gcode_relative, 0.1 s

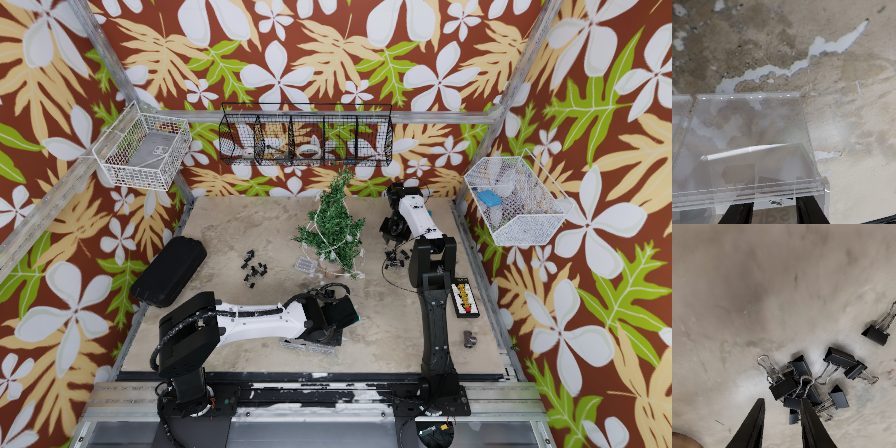R 481 -258 53, 1 1 -100, -44 -90 -2, 26. L 165 -32 40, 23 -12 -97, -19 -98 8, 25. Camera -116 -51 891, 64 0 -77, 0 -100 0

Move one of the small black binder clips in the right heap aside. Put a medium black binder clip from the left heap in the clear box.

T1 G91 G1 X3.2 Y2.0 Z-0.9 A0.1 B-0.4 C4.3 S24.9
T2 G91 G1 X0.0 Y0.0 Z0.0 A0.0 B0.0 C0.0 S11.6
